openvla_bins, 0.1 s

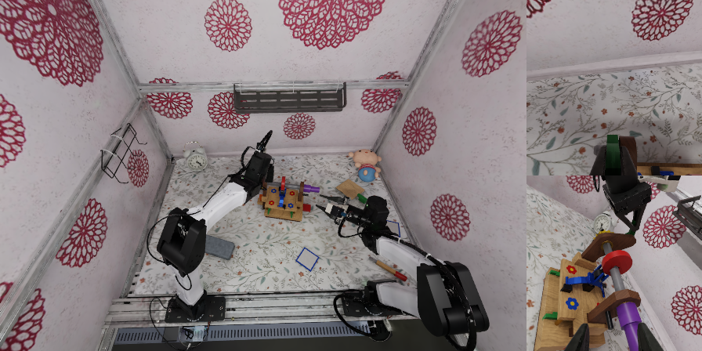R 215 97 807, -83 -33 45, 34 -94 -6, 34. L 1 -39 892, 16 -34 93, 99 10 -13, 10. Camera 891, -1 -64 -77

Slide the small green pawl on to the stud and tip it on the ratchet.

128 128 128 128 128 128 90 128 129 128 138 129 126 0
